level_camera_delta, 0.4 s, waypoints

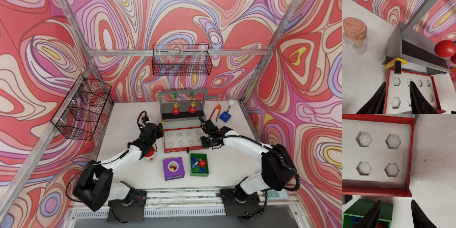R 222 805 429, -3 94 34, 99 -2 15, 49. L -86 734 494, 21 50 84, 85 -52 9, 40. Camera 891, 0 77 64, 100 1 0

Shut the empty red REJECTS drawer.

R514544494484504499492 L500500500500500500501
